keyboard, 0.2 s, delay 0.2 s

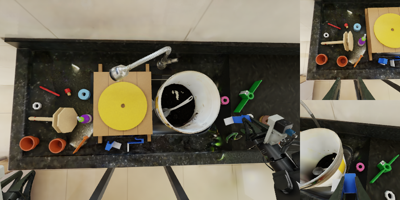R 389 500 -29, -24 52 82, 97 4 26, 18. L -317 430 -173, 0 82 57, 100 0 0, 31. Camera 692, 6 99 8, 100 -6 0

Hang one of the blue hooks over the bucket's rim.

R> a14 r5 w21 i1 q1 x18
